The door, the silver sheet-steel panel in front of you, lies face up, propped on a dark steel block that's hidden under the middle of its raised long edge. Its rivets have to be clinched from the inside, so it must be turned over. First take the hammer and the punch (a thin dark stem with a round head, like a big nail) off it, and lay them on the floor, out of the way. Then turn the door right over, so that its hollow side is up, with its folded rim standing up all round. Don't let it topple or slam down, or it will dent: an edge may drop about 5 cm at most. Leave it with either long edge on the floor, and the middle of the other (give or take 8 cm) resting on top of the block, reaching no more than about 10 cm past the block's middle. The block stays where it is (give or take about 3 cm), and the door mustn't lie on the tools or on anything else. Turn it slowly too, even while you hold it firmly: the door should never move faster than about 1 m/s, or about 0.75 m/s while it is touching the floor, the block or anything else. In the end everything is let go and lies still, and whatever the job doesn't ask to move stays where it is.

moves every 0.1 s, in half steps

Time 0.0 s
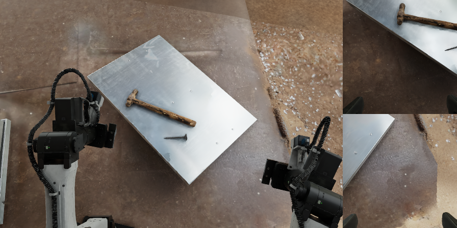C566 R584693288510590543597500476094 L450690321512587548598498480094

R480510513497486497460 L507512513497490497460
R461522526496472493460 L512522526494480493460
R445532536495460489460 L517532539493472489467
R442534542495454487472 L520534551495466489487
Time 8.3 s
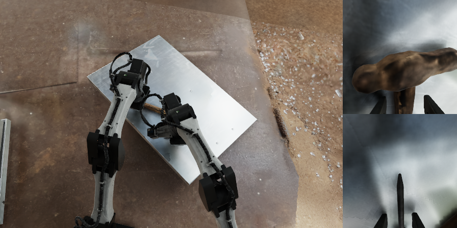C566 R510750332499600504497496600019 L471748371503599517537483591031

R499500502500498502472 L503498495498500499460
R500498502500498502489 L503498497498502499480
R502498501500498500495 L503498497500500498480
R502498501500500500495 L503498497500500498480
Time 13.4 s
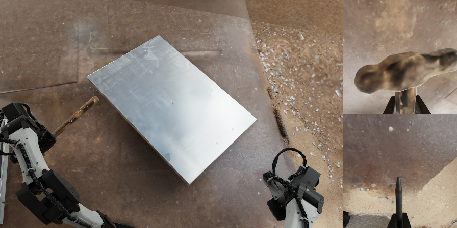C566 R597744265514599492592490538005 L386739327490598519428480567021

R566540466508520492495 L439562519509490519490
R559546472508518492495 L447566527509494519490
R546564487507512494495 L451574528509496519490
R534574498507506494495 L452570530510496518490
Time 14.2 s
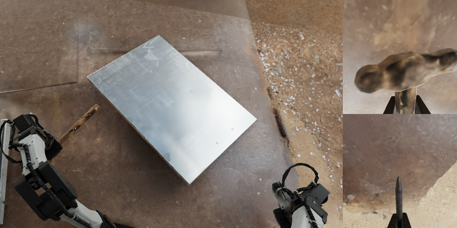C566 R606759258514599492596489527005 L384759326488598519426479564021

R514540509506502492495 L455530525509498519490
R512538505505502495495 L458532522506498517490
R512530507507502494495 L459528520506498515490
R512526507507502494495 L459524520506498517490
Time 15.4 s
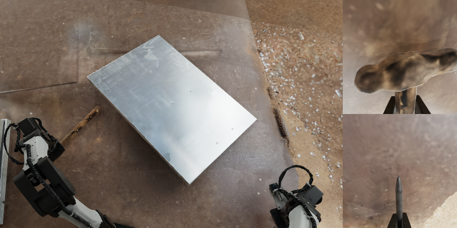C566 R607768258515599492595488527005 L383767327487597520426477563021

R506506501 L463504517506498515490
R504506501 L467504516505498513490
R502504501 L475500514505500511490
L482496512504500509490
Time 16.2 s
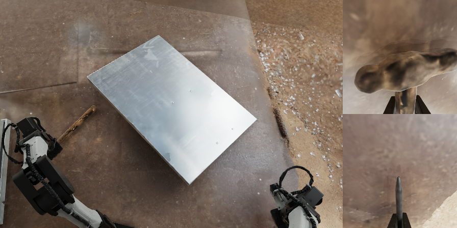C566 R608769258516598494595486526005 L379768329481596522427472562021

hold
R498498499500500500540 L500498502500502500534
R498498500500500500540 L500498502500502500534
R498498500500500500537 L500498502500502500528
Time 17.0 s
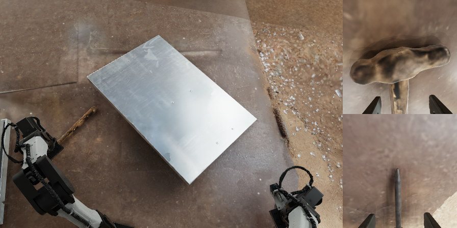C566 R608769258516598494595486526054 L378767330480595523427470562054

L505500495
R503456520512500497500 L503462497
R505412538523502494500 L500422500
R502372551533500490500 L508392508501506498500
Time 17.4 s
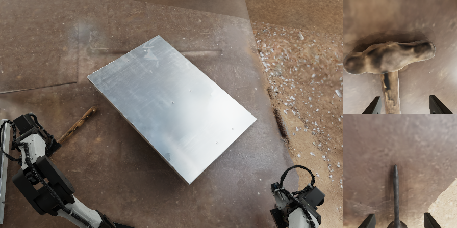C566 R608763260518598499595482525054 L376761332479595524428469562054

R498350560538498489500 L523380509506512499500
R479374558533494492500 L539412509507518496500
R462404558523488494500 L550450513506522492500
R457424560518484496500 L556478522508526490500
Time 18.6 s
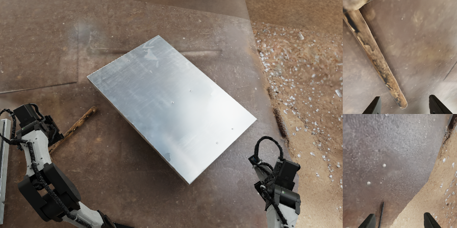C566 R590739289529590532577458547054 L387749342488590541449459575054

R468460598525486474500 L550486548527532502500
R484464578520494479500 L543484541523526501500
R477464575522494480500 L544484539523526501500
R469460577524492480500 L544482539525526500500
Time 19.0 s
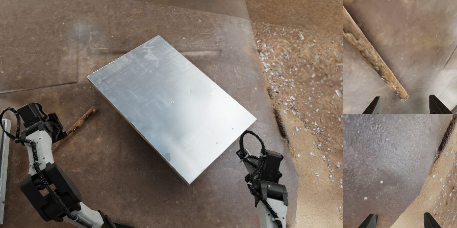C566 R584738297532586539569451552054 L391749346491587548457453577054

R451458588528488479500 L550486539525530500500
R466462572524492482500 L547486534523526501500
R465462568525494484500 L547482534523526501500
R456458568527494485500 L550480536525528502500
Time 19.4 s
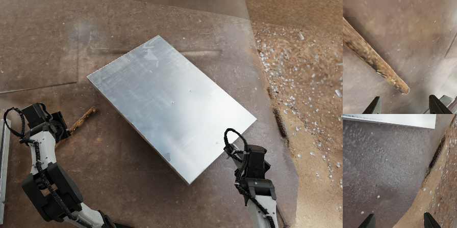C566 R575736304533582547561443555054 L395749349495585553465449579054

R437458574529490485500 L552478537527530502500
R453462562526494488500 L547478532525526500500
R452460559526496490500 L547478532525526500500
R446458558529496491500 L551476531525528502500
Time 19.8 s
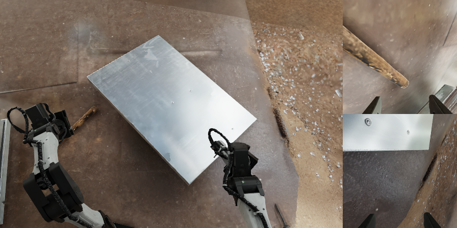C566 R566735310532578554554438557054 L398749352499581558473444578054

R426456563531492491500 L557476534528530504500
R445458554529496493500 L550476529525526502500
R446456550530496495500 L548474530525526502500
R440452549532496497500 L550472529527528502500
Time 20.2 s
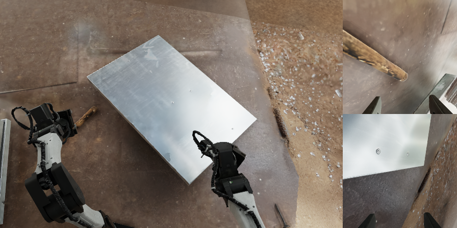C566 R556733314530573562548433557054 L402748355503578563481439577054

R419452550534492496500 L556472530528530504500
R436458544530496497500 L551474525525526502500
R437458538529498499500 L551472525525528502500
R432456535531498501500 L553470522527528502500
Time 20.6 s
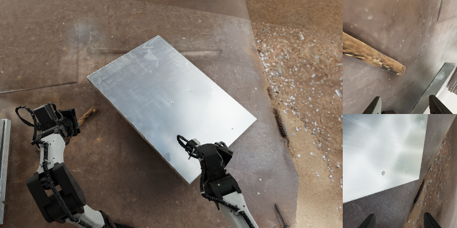C566 R545731316525568569542428555054 L407748357508574567489434575054

R413454533533494500500 L559470523530532503500
R434458532530498503500 L554470520525528502500
R435458528530498503500 L555470522527528502500
R430456525530498505500 L555468522530530503500
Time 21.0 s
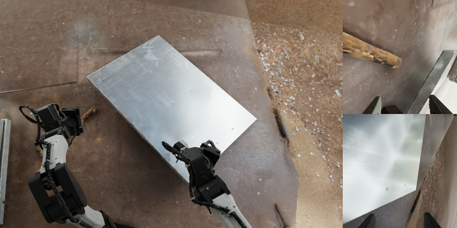C566 R534730317521563575538424553054 L411747359513570570497430571054

R409456522532494505500 L560468521530532503500
R429460521528496506500 L554470518527528502500
R430460519530498507500 L554466518527528502500
R426456518533498509500 L555466516529530501500
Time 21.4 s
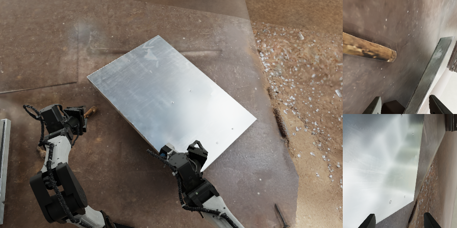C566 R522728317515557581534421550054 L415747360518566573504426567054

R406460512533494509500 L561466516531532503500
R429468511529498508500 L555468514527528502500
R432472508529500508500 L557466513529528501500
R428472507531500509500 L559464513531530503500
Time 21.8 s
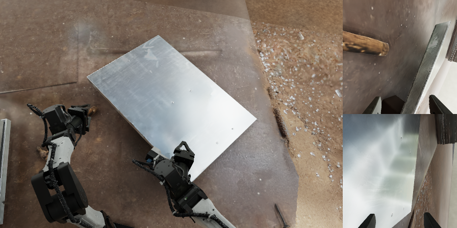C566 R511727316508551586531417546054 L420746362524561575511421561054

R409478499533496509500 L564466510531532503500
R431480502527498508500 L556466509527528502500
R436488501528500506500 L556464509529530501500
R436498499531500503500 L558466509531532501500
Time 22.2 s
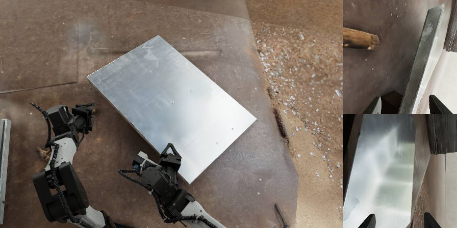C566 R499727314503543590530414541054 L424745363529557577517418554054

R422510494533498500500 L563470506533534500500
R429532496535498494500 L571474506536538498500
R448540506539504491500 L577476504538542497500
R472520511534508494500 L565478505532536497500
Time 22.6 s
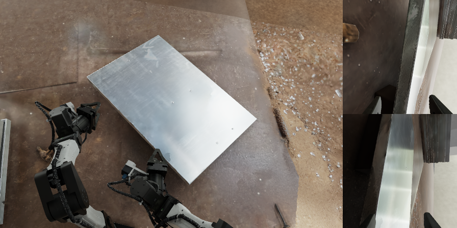C566 R489738313501535594520408534054 L430743363538548579523412542054

R485516508532510495500 L559494507529536491500
R491504504533510498500 L553508506526534488500
R492516502530510497500 L552522502521534485500
R495514497524510496500 L547514497518528488500
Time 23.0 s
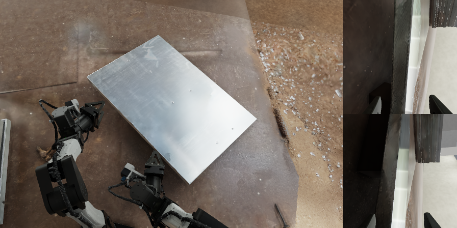C566 R488745314504526597514404525054 L434744365548540578523408533054

R501504494520510499500 L542506494518526488500
R503494493521510503500 L537506493516524488500
R504502491519508502500 L535512492513524487500
R506512490515508501500 L533518490509522486500
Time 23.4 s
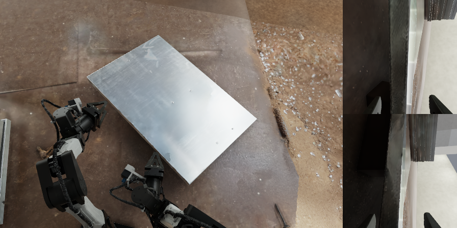C566 R489747314506520598511403519054 L436745366554535577523406527054

R505510488513508501500 L530514489509520486500
R504504491513508503500 L528510489509518486500
R504506489513508501500 L528510489509518486500
R505510488512508499500 L526512490507518486500
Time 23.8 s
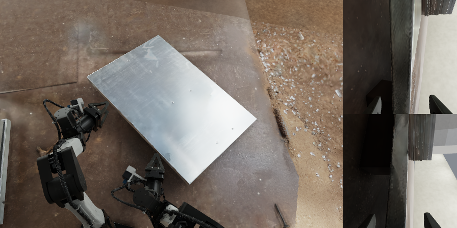C566 R489749313507518598510402517054 L438747366557532576521405523054

R505508488511508502500 L526510488505516486500
R504500489509506504500 L522506487505514488500
R502494491509506504500 L520500489506512490500
R500494492507506504500 L520502489504510491500
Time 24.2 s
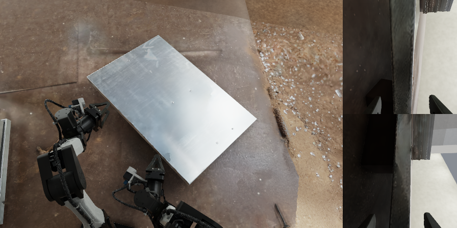C566 R490750313508516598508401515054 L439747367560530574520405522054

R500496492507506504500 L518504488502510491500
R500498492507504504500 L518506488502510491500
R501498494505504503500 L518506488502510491500
R501498496 L512506489501506494500
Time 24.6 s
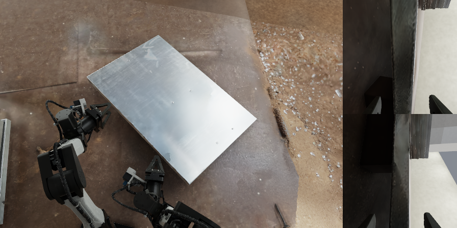C566 R490750312510513599510401513054 L440748365563527573518404520054

L509500494
L504496499
hold
hold
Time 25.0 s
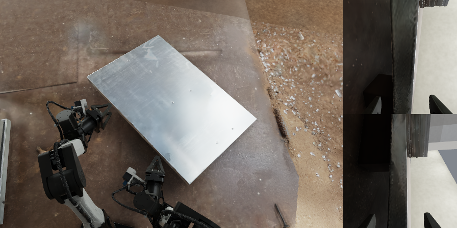C566 R490749312511513599510401512054 L441748365564526572517403520054

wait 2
R501504522 L509504510
R503506538 L517508521
R501506549 L521512526
R498498546 L518510524
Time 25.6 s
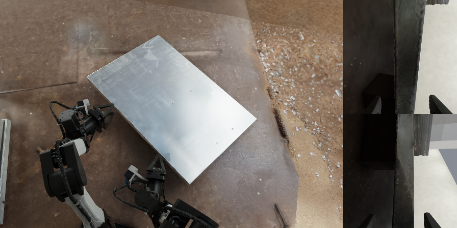C566 R491751314513513598508401512054 L443749365565526571516403520054

R492492543503494505500 L511504528501494504500
R489490540503492505500 L503496532503492505500
R489492540501492506500 L504498534505492505500
R491490539501494506500 L504500534503494505500
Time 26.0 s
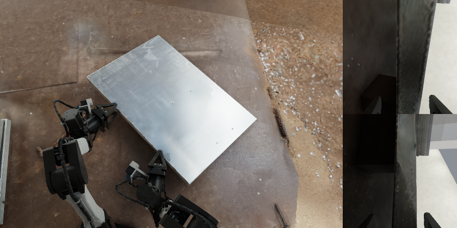C566 R492752318513513598509401512054 L446751367566526571516403521054

R490490537501494506500 L502498533503494505500
R488492536501494504500 L502496533503494505500
R490496535500494502500 L502496533505492505500
R491496533500494502500 L503498528503494503500
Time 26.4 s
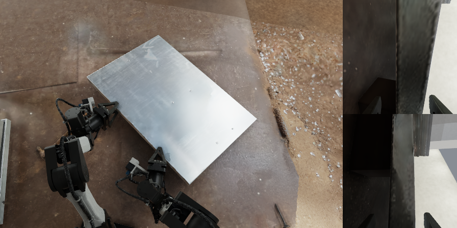C566 R492752321512513598510401512054 L447751369566526571516403521054

R492496527500494502500 L500498525503494503500
R491494523500494502500 L495494524503494505500
R490492519503494503500 L493492524505494505500
R490492519503494503500 L495494522503494505500
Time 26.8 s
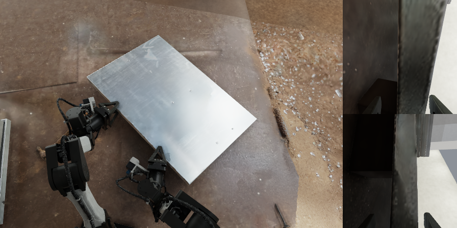C566 R492752322512513598509401512054 L447752369566526571515403521054

R492490518503494503500 L495494522503494505500
R492488518501496504500 L496496517503494503500
R493488516 L498500511
R494492510 L499502504
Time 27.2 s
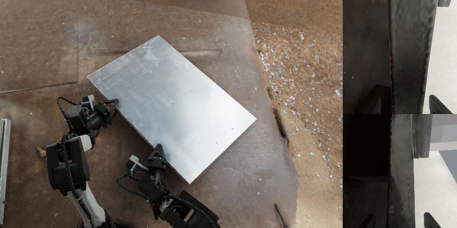C566 R491751324510513599510401512054 L447751372563526573517404520054

R495498503
hold
hold
hold
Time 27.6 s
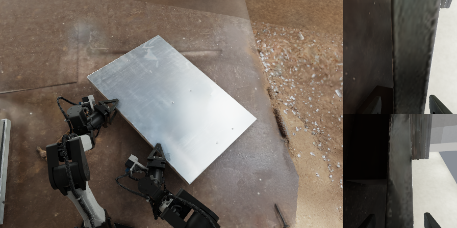C566 R491751324509513599511401512054 L447751372563526573517404521054

R502500500500500500495 L500498498500502500495
R502500500500500500495 L500498498500502500495
R502498500500500500493 L500498498500502500493
R502498500500500500493 L500498498500502500493
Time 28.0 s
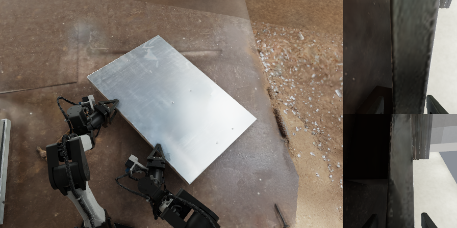C566 R491751324509513599510401512048 L447751372563526573517404520048

R502498500500500500493 L501500498500502500493
R502498500500500500493 L501500498500502500493
R502500500500500500493 L501500498500502500493
R502498500500500500493 L501500498500502500493
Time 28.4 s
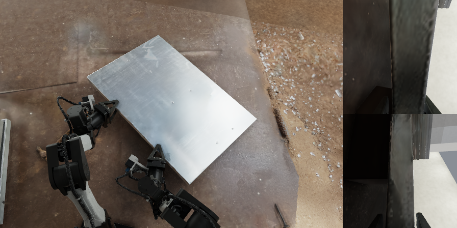C566 R491751324509513599510401512037 L447751372563526573517404520038

R502498500500500500493 L501500498500502500493
R500498498500500500493 L501500498500502500493
R501498498500500500493 L501500498500502500493
R501500498500500500493 L501500498500502500493
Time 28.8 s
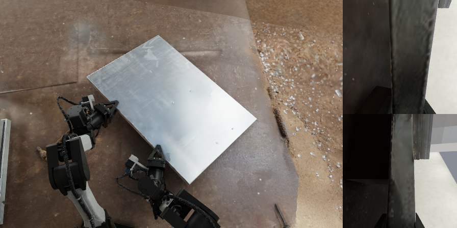C566 R491752324509513599510401512027 L447751372563526573517404520029

R500498500500500500493 L501500498500502500493
R502496500502500501493 L501500498500500500495
R502496500502500501495 L501500498500500500495
R502496500502500501506 L501500498500500500506
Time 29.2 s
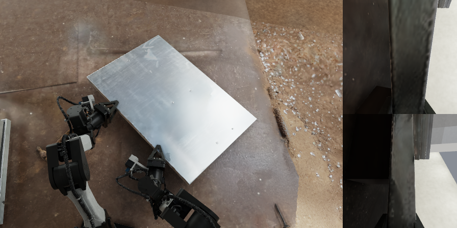C566 R491752324509513599510401513026 L447751372563526573517404520029

R502498500
R502498500
hold
hold
R502472501503500497500 L504476501503500497500
